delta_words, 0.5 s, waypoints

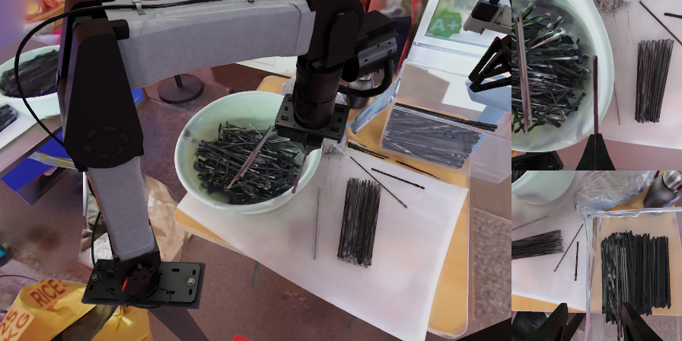R 411 353 499, -54 84 10, 44 18 88, 50. L 80 392 367, 4 99 15, 94 2 -33, 3. Camera 574, -2 78 63, 100 3 0

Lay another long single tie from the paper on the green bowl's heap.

R right 0 open 1 L left 7 up 12 away 1 tipaway 1 cw 1 tipright 1 close 3
